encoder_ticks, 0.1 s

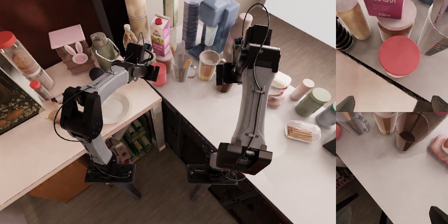R joints -12 76 98 -84 -5 -12, 271 -263 307, 48 -1 -88, 1 -100 2, 92. L joints -19 97 74 -24 1 0, 442 67 161, 65 -23 -72, -33 -94 0, 92. Camera -190 -46 849, 51 2 -86, 1 -100 -1
1911,2912,3166,1093,1987,1914,92,1834,3151,2889,1780,2055,2050,92

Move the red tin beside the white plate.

1911,2912,3166,1092,1987,1914,92,1817,3254,2916,1861,2051,2051,92
